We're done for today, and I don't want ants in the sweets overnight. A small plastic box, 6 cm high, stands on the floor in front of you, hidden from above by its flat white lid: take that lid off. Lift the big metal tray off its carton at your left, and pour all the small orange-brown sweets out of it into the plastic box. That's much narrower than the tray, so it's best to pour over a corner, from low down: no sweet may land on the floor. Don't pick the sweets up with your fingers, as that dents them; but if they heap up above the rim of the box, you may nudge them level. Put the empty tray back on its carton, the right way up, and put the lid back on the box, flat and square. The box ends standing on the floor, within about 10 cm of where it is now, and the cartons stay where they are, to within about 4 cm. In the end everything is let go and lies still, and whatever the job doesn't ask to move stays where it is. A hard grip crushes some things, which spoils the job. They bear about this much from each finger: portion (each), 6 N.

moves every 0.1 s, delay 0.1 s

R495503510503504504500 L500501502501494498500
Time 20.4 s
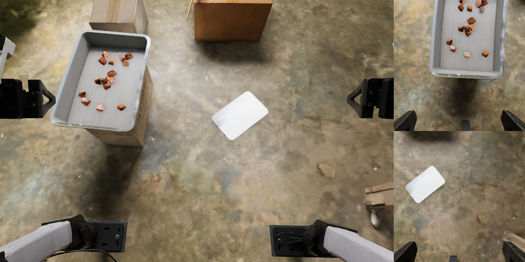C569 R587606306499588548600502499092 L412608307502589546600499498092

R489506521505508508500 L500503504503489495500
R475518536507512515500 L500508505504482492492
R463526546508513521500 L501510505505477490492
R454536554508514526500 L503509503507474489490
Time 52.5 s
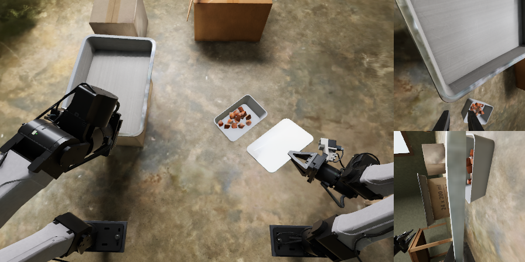C569 R572684299428530562519595476006 L447643308498586551538454580018

L588479548516541508492
L590486549517542507494
L592495548516542507500
L592510544515541506494
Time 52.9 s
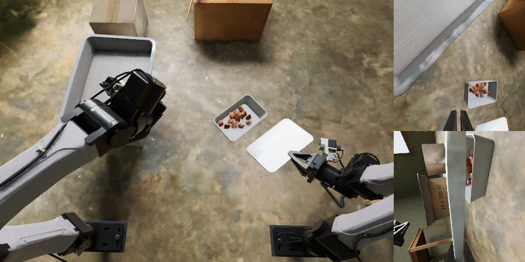C569 R572684299428530562519595476006 L472644320511583555570454555004

L592518541515541505500
L587527538514539504500
L585531537513538504500
L583535535512538504500
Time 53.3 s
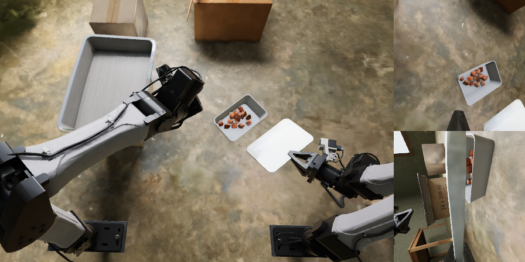C569 R572684299428530562519595476006 L495657330524582552589460522000

L583538533511538504500
L581541531510537503500
L580543529510537503500
L573542528510533502500
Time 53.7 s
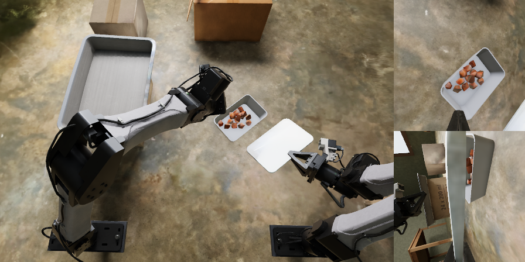C569 R572684299428530562519595476006 L516675340534583545594467490000

L567540525509529501500
L552534520508520499500
L539530515507514497500
L525531507505509497500
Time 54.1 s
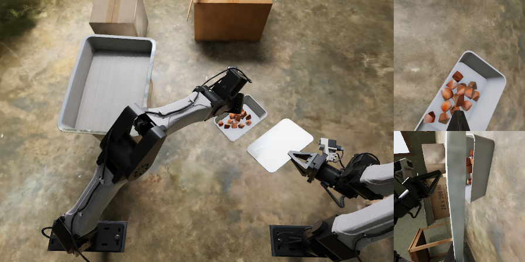C569 R572684299428530562519595476006 L532691347541582541590471468000

L520531506505506496500
L518525505505505496500
L517519504504504496500
L516514504504504496500
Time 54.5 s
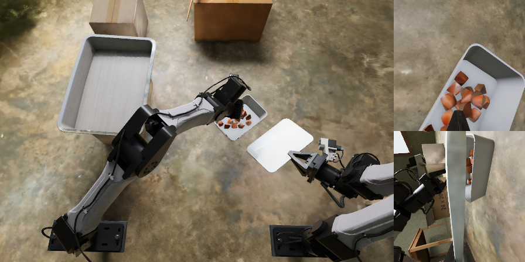C569 R572684299428530562519595476006 L534701348541582539590472466000

L517511505505504496500
L516513504504504496500
L515514503504504497500
L515510503504504497500
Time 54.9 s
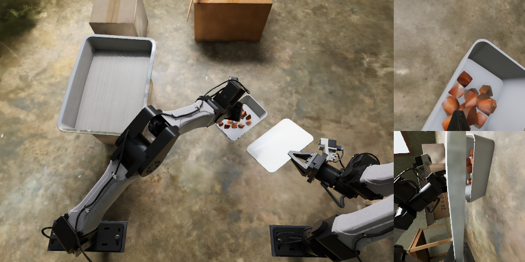C569 R572684299428530562519595476006 L534706348541582539590472466000

L515505503504504496500
L516500504504504496500
L516498505505504496500
L515499504504504496500
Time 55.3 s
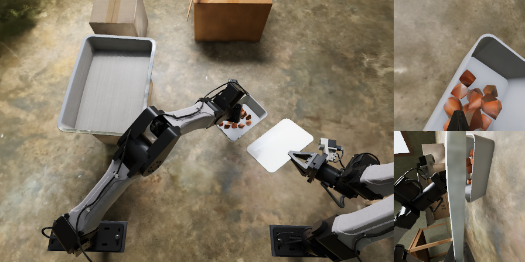C569 R572684299428530562519595476006 L534708347541583539590472465000

L515499504504504496500
L512500502503503497500
L508500500502502498500
L504500500
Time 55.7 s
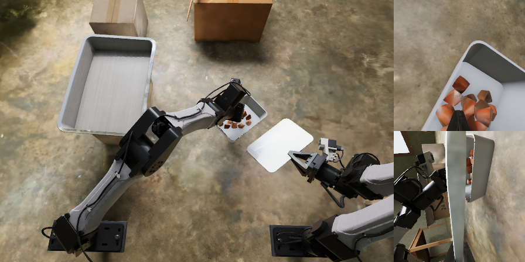C569 R572684299428530562519595476006 L537708348544580540588471462000

L502500501
hold
hold
hold
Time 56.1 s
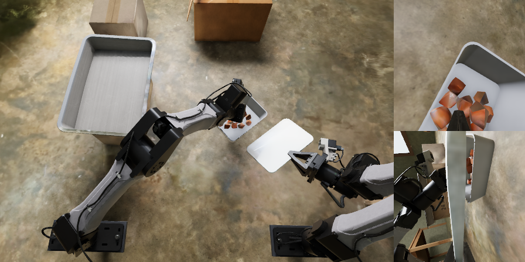C569 R572684299428530562519595476006 L538708348545579541587470461000

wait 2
L501501499
L504502497499499501500
L507502496
L508502494
L507504491498499502500
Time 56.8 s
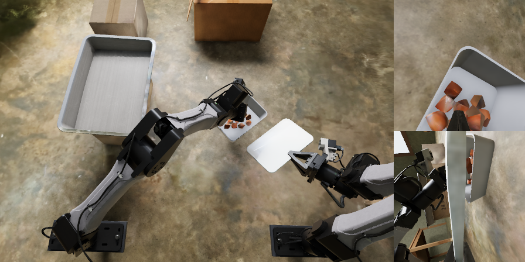C569 R572684299428530562519595476006 L540707349547578541587469460000

L506506490497498503500
L504507491497498503500
L503507492496497504500
L502507492496497504500
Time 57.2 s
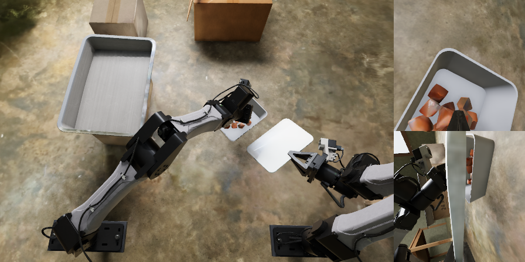C569 R572684299428530562519595476006 L545707347548577541585469458000

L503506493497496503500
L498507493497496504500
L495508494497496504500
L491501495496496505500
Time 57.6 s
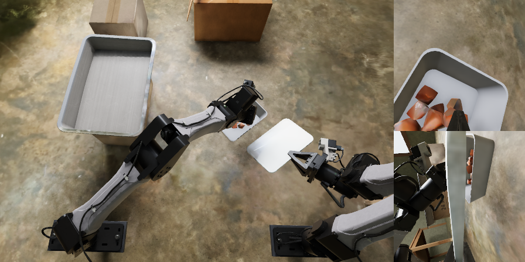C569 R572684299428530562519595476006 L548706346549577540585468457000

L489493496496496505500
L489479497497496505500
L491464498498496503500
L488448502500497501514
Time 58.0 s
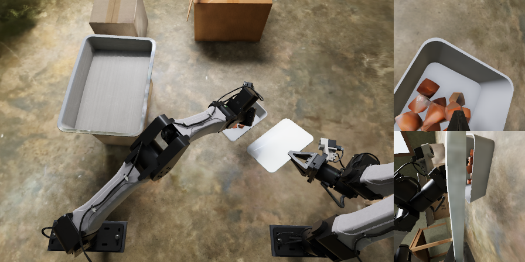C569 R572684299428530562519595476006 L546708344546580537586470458000

L486431506502497499507
L472421510503498498510
L459423511503499498505
L443433513501499500515
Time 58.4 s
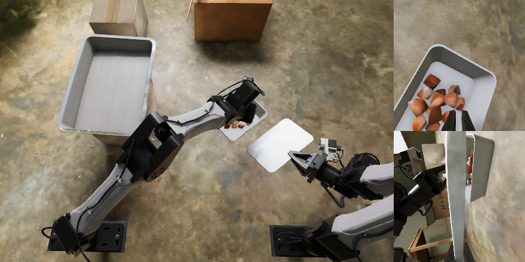C569 R572684299428530562519595476006 L543696344546580538586470458010

L437441514500499501510
L437446510500500501515
L439448503499501502511
L441447499498502502516
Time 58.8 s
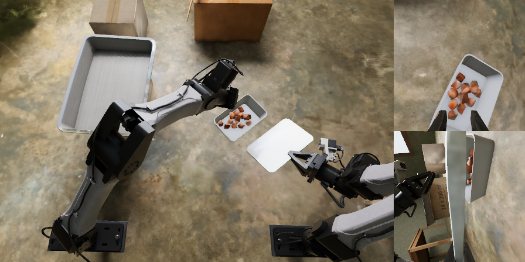C569 R572684299428530562519595476006 L526682350545580539587471460030

L441446498498502501510
L442448498499501501513
L442452497498500501509
L454460496499500501508
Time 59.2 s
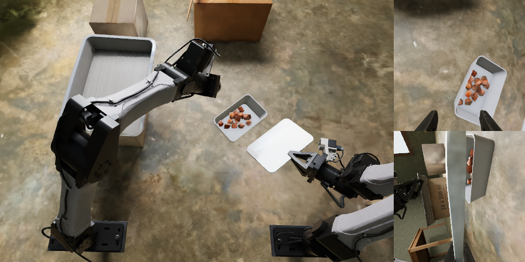C569 R572684299428530562519595476006 L510668353545580540587471460048

L464468495499500501500
L477479490
L485487487
L488489487
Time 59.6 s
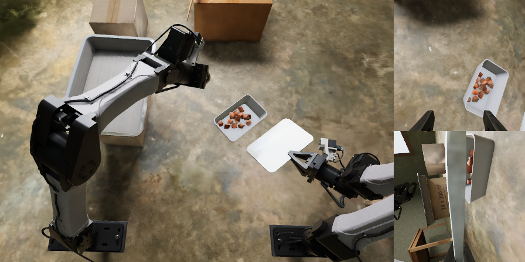C569 R572684299428530562519595476006 L502661356545579542587471461054

L489488488
L489487488
L489487489
L490486491
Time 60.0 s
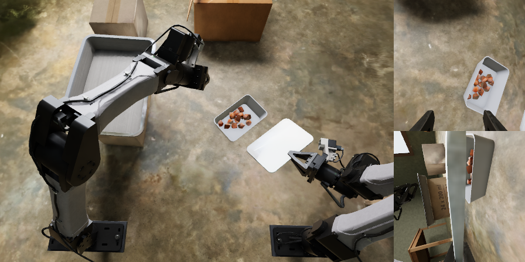C569 R572684299428530562519595476006 L501661354545580540587471460054

L493487496
L496493498
L498500499
L499505499
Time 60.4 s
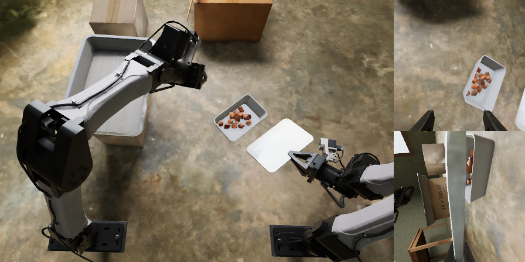C569 R572684299428530562519595476006 L499657353545580541587471460054

L500505499
L501502501
L501502501
L501502501
L501502501
L501502501
L501502501
L501502501
R502496516502503498495 L501502501
R503492532504506497495 L501502501
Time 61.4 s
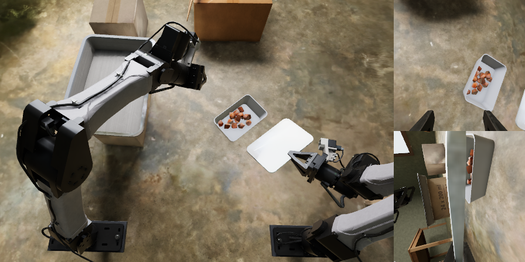C569 R572684300428530562519595476006 L499657352545580540587471461054

R490489544503506499495 L500502501
R481487552503506500495 L500502501
R474492552500505502495
R472498550497506502495
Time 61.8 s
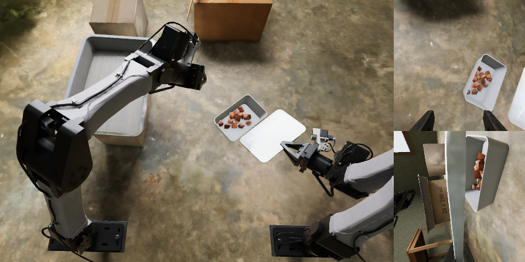C569 R565683308427530561520595477005 L499657352545580540587471461054

R473499551497507501495
R474499555499506500495
R475498556502506500495
R475498554503505500495
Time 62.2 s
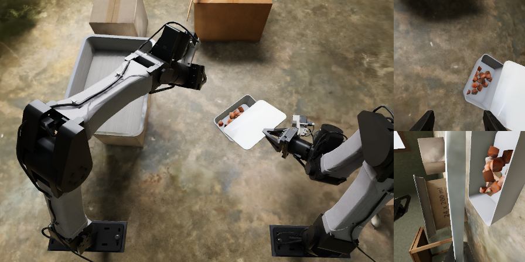C569 R552684320424531557519595474006 L499657352545580540587471461054

R481504542504505499495
R488509533505504499495
R496518520502505499495
R500522514501505499495
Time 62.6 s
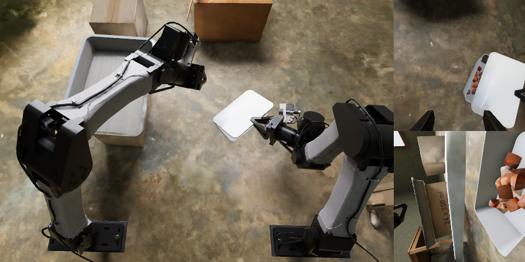C569 R545687330423531556520595475006 L499657352545580540587471461054

R501512511502504499495
R502503512504504499495
R502495513505504499495
R502495513505504499495
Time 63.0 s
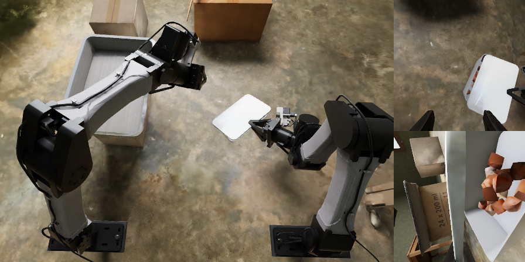C569 R544693330424532556519594472006 L499657352545580540587471461054

R501496512505504499495
R501496512504504499495
R501497510504503499495
R501498506
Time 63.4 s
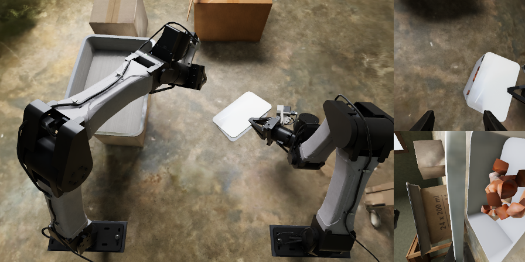C569 R545692332425531558519595475006 L499658353545580540587471461054

R501500503
hold
hold
hold
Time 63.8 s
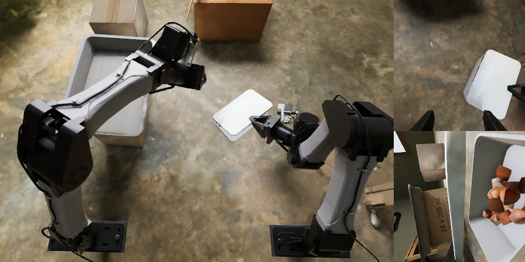C569 R545692333426530560519595476006 L499658353545580540587471461054

hold
R499504499
R499508499501499500495
R499511499
R500511499500499501495
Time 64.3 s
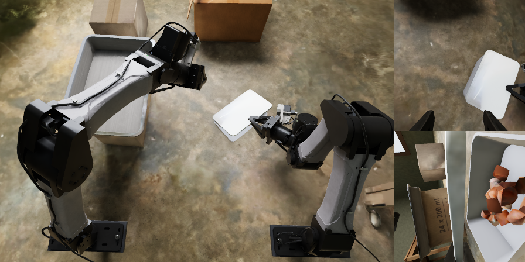C569 R545693333426531560519595476006 L499658353545580540587471461054

R500505500
R500500500
R500498499
R500498499
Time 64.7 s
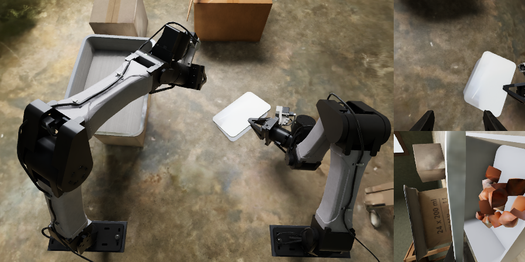C569 R545696333426531560519595475006 L499658353545580540587471461054

R499499498500499500514
R499499498499499500509
R499499498499499500506
R499499498
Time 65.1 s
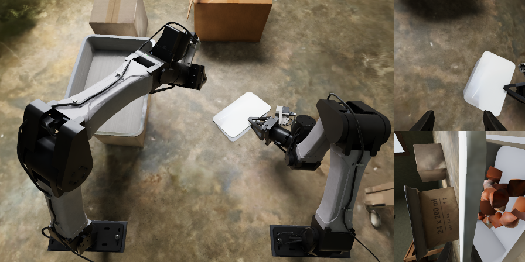C569 R545696334426530560519595476015 L499658353545580540587471461054

R499499498
R499499498
hold
R500499498500499500515
R500498499500499500515
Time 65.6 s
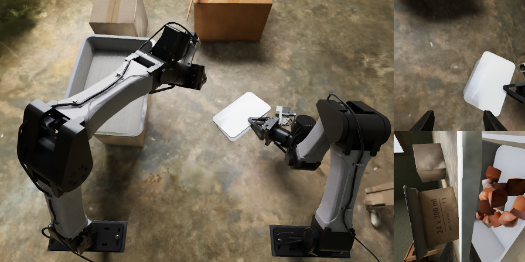C569 R545696333426531560519595475018 L499658353545580540587471461054

R500498499501499500508
R500498499
R500497500
R500497500
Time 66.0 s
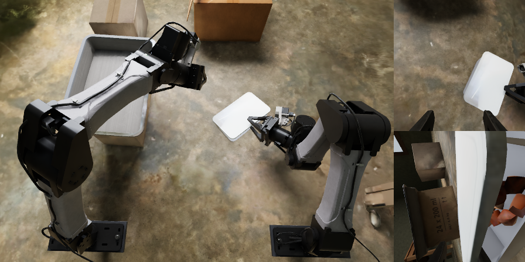C569 R545696333426531559519595475029 L499658353545580540587471461054

R501497501501500500515
R501498501501500500515
R501498501501500500508
hold
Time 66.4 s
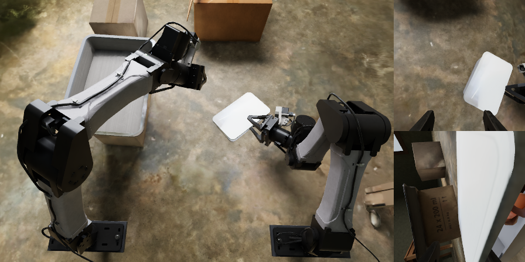C569 R544696333425531559519595475043 L499658353545580540587471461054

hold
hold
R500499501500500500515
R500499501500500500515
R500499500500500500508
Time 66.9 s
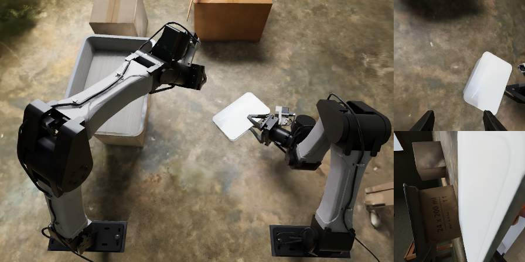C569 R544696333425530559519595475054 L499658353545580540587471461054

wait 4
R499501499
R503500495501499500500
R508499491
R512498487
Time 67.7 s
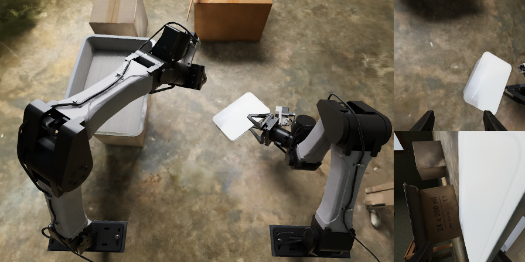C569 R544696332425531558520595475058 L499658353545580540587471461054

R516496486502499500500
R518493480501499500505
R518492472500498500505
R515485472498498500521
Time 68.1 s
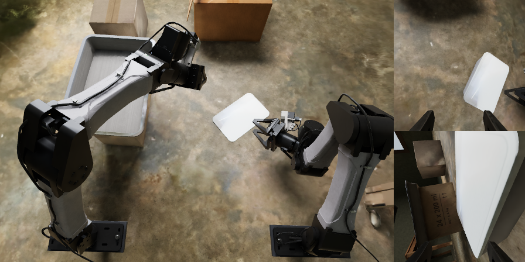C569 R549695326425531559519595475061 L499658353545580540587471461054

R512478476496499501519
R510473486499499500520
R509473491501500500511
R506489493499500501506
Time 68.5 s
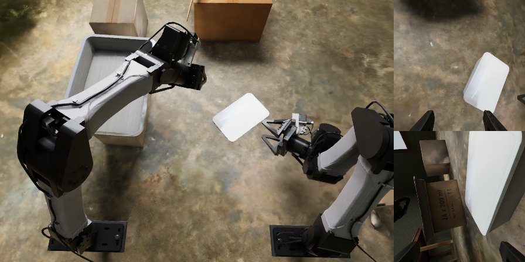C569 R554685321425530560520595478088 L499658353545580540587471461054

R502501493496500501500
R500508494495500502500
R499507495495500502500
R500506496496500501500
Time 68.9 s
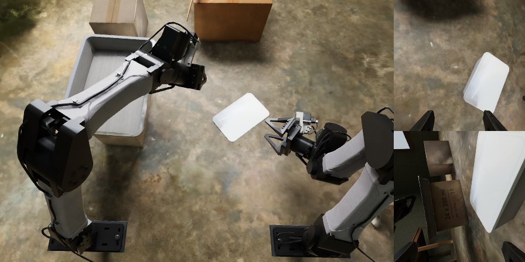C569 R555682320425529560520596479091 L499658353545580540587471461054

R500506497497500501500
R500505497
R500504498
R501504498
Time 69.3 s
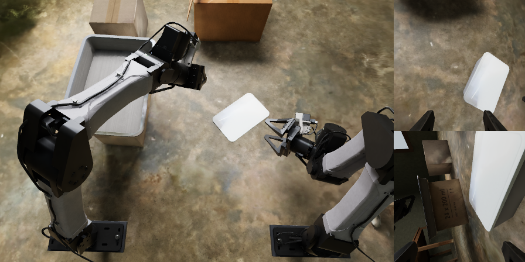C569 R555682320425530559520595477091 L499658353545580540587471461054

R500503499
R500503499
R499504499
R500504499
R500503499
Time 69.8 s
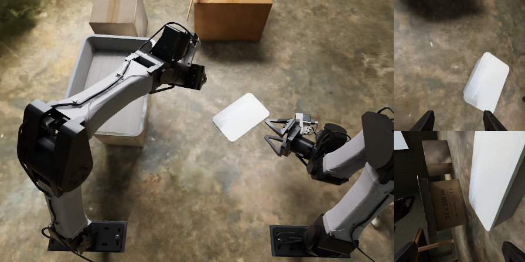C569 R555683320425530559520595476091 L499658353545580540587471461054

hold
hold
hold
hold
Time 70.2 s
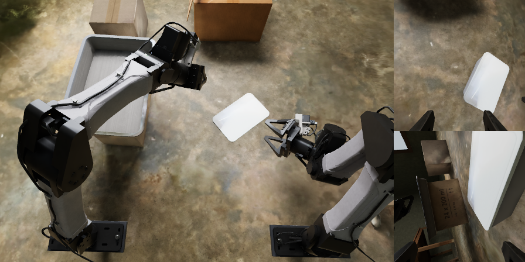C569 R555683319425530559519595476091 L499658353545580540587471461054

hold
hold
hold
hold
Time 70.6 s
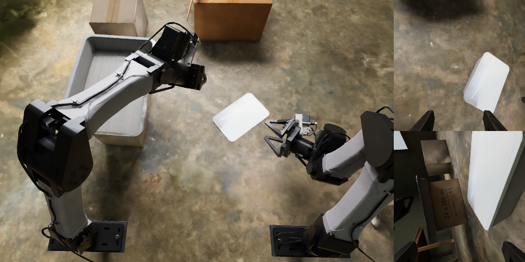C569 R555683319425530559519595476091 L499658353545580540587471461054

hold
hold
hold
hold
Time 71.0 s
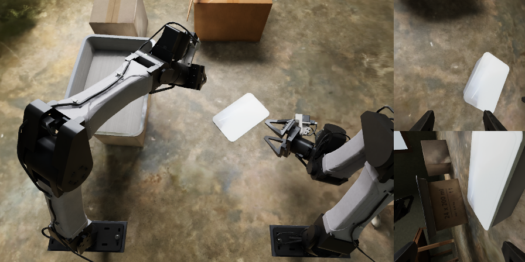C569 R555683319425530559520595476091 L499658353545580540587471461054

done
